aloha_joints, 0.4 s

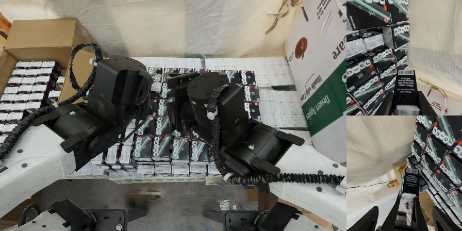R joints 43 68 38 4 9 108, 293 14 264, 75 50 -43, -48 -3 -87, 75. L joints -32 69 42 -11 -17 -105, 327 81 235, 79 -15 -60, 59 -9 80, 33. Camera 53 1 631, 43 1 -90, 1 -100 -1
[-0.565, 1.208, 0.731, -0.196, -0.303, -1.827, 0.35, 0.756, 1.187, 0.661, 0.075, 0.151, 1.893, 0.80]

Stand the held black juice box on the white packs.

[-0.570, 1.163, 0.730, -0.097, -0.324, -1.850, 0.29, 0.760, 1.190, 0.693, 0.110, 0.170, 1.906, 0.78]
